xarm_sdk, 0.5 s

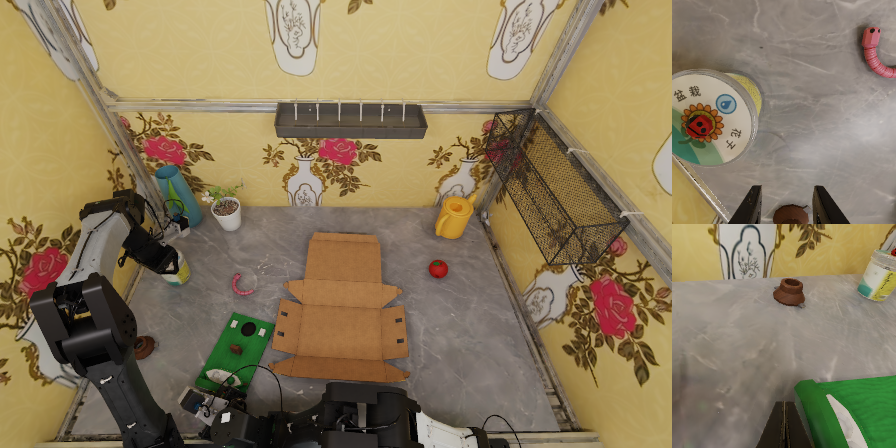R 123 273 45, 50 82 -30, 87 -47 17, 0. L 407 404 135, 13 -11 -99, -47 -88 4, 30. Camera -68 -16 845, 66 -2 -75, -2 -100 1
right.set_servo_cartesian([123.1, 273.5, 45.2, 150.4, -70.1, 89.8])
right.set_gripper_position(0)
left.set_servo_cartesian([407.5, 404.3, 135.5, 178.0, -9.5, -27.4])
left.set_gripper_position(292)

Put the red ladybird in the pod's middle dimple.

left.set_servo_cartesian([443.9, 438.0, 141.9, 179.7, -11.4, -16.0])
left.set_gripper_position(303)
